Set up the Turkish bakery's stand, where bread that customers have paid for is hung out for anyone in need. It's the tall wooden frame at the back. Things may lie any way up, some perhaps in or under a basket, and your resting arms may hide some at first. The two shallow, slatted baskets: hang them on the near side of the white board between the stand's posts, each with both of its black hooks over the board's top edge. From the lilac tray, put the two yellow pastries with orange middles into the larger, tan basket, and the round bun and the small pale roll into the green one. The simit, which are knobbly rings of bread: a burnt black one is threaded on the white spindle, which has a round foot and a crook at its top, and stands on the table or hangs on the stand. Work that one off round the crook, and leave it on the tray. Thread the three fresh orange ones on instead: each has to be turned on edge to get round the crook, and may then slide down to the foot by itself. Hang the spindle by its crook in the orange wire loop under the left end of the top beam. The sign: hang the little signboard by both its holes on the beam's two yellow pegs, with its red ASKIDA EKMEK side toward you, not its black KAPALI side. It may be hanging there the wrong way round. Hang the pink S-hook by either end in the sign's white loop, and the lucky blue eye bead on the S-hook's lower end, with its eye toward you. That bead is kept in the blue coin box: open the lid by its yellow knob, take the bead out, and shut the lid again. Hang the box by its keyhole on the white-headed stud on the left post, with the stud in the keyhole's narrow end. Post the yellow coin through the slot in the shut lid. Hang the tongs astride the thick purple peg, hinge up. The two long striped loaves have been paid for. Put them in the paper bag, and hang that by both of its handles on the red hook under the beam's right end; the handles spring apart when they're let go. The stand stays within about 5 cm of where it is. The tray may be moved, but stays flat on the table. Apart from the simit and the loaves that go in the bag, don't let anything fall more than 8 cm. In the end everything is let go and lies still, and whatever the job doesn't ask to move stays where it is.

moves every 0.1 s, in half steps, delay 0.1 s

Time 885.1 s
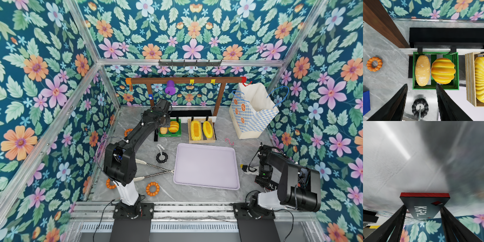C552 R624728315530594484549500587064 L473684386497584555600500506052

R500500500500502500492
R500500500500502500492
R500500500500500500495
R500500500500500500495
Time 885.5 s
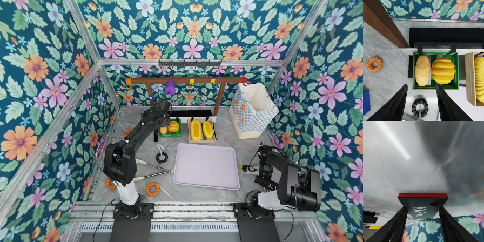C552 R624728315530594484549499587060 L473683386497584555600500506052

R500500500500500500506
hold
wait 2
R500488500 L513494494508516500525
R500478500 L524488488514530498525
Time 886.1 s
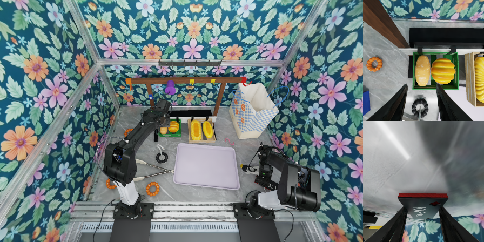C552 R624728315530594484549499587060 L473683387497583555600500506058

R498454501 L533482479520542498514
R495430506 L542466472526550496500
R473424521513500508500 L547454477529552493500
R448430527518500517500 L546454481529552493500
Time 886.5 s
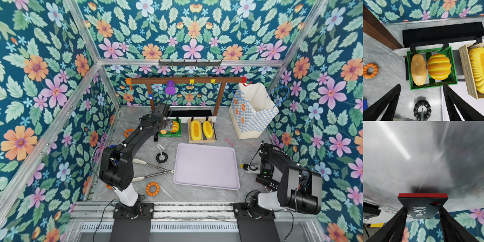C552 R624723316530594485550498587060 L476684384506580560599500490077

R436450522518500524500 L542464487523544495500
R422460527520500531500 L539470484524544497500
R416464533524500536500 L538470482524544497500
R422468533525500532500 L534470481522540495500
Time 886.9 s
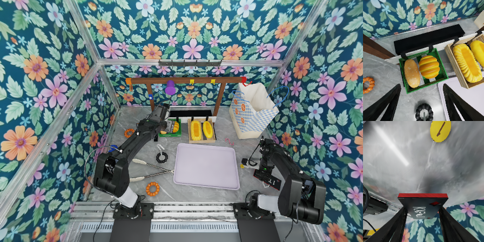C552 R617716320522597493549495587060 L480681382519574565596501471077

R420460538528496535500 L536462480525542494500
R416452539529492539500 L540460479527546493500
R429456535525492534500 L533468479523540495500
R425448534526488536500 L535464478525542494500
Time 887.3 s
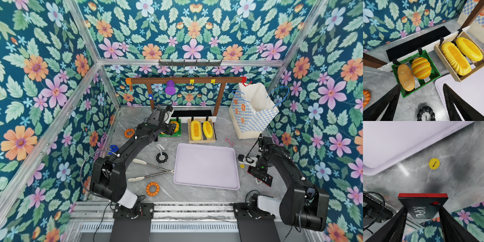C552 R607712324509600504549492587060 L485679380532568566589502455077

R418444534527484540500 L539462477527546493500
R431450528523486533500 L531466478523538495500
R427444529527484538500 L535462477525542494500
R421438529528480542500 L536460474527546493500
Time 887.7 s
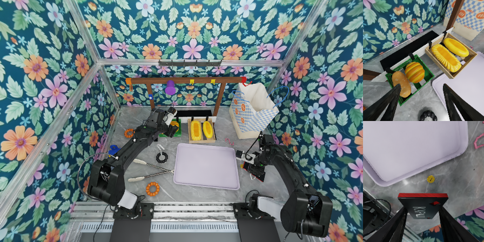C552 R600707328495599514546490588060 L489677378544562565580505441077

R408428535531474547500 L540460468530552495500
R401418539536470549500 L544458465532556494500
R399416538537468551500 L545456463534560494500
R398414536537468551500 L547456462535560491500
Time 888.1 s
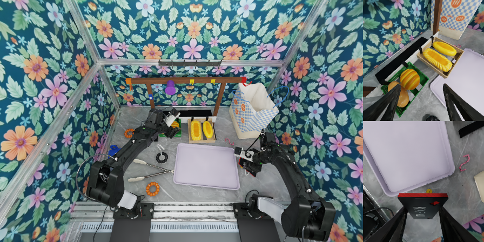C552 R590701331476594523541488591060 L494674376557556560567510426077

R397410541540468553500 L546458460535560491500
R396406543544468553500 L548460458535560491500
R397402545547468555500 L545462456534562494500
R398396543547468555500 L545466456532562494500
